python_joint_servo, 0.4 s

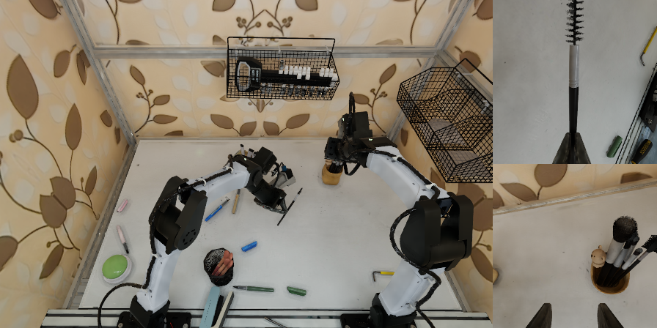R joints 9 101 88 -33 2 17, 485 -234 203, 67 8 -73, -8 -98 -18, 39. L joints -37 123 98 -46 38 -1, 317 -66 96, -18 -64 -75, -62 -52 59, 5. Camera -141 44 857, 66 1 -75, 1 -100 -1
right.servo_j([0.154, 1.771, 1.534, -0.582, 0.030, 0.295])
right.gripper.move(0.039)
left.servo_j([-0.649, 2.146, 1.711, -0.803, 0.663, -0.017])
left.gripper.move(0.005)

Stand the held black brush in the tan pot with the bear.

right.servo_j([0.210, 1.421, 1.081, -0.299, -0.616, 0.102])
left.servo_j([-0.500, 2.113, 1.591, -0.430, 1.076, 0.471])
left.gripper.move(0.000)
